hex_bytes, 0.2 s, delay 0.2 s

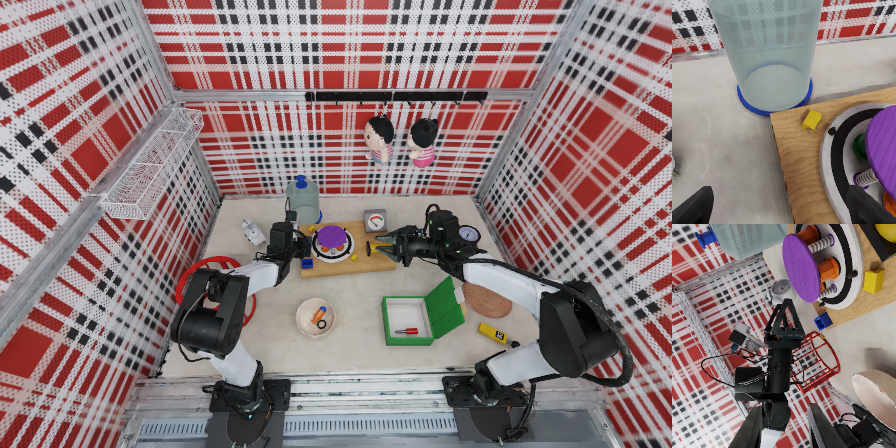R 131 634 482, -87 34 35, 15 87 -46, 31. L -132 724 578, 11 51 85, 99 2 -13, 87. Camera 837, 0 75 66, 100 -1 0

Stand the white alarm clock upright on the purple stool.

800800800800800800A847B570B85795F87F71D255
